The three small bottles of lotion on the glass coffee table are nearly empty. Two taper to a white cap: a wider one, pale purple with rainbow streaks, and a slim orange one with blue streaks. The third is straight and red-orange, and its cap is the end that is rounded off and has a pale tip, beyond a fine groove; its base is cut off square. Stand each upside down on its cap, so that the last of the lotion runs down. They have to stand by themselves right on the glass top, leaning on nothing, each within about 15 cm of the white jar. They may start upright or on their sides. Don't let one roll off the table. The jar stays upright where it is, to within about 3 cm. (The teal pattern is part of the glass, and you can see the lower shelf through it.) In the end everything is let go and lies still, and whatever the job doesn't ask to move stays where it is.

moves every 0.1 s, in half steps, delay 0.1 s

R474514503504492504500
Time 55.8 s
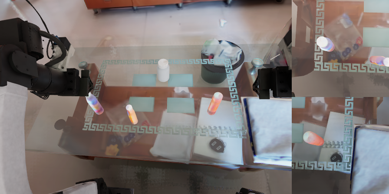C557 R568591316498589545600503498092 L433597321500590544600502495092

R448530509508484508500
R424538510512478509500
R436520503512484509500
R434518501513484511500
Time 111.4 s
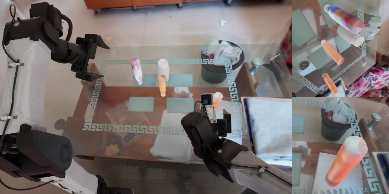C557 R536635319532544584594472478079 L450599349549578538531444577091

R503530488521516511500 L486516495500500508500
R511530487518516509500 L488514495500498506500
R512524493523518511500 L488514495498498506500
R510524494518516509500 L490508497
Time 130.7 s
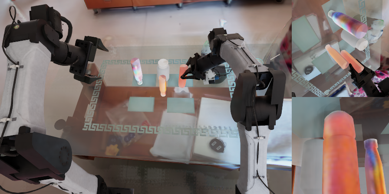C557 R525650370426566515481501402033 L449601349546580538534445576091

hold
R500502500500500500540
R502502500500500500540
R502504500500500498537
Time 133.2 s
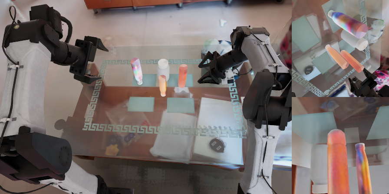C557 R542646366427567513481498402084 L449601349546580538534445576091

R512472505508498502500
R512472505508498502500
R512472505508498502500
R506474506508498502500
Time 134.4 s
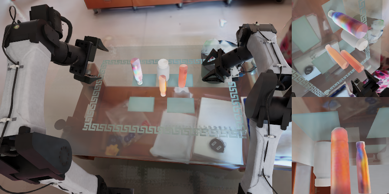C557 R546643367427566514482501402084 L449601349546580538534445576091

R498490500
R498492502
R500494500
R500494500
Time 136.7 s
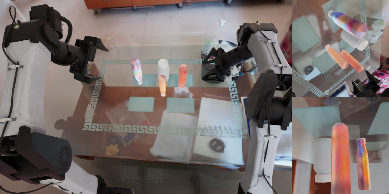C557 R545642367426565515482502402085 L449601349546580538534445576091

done
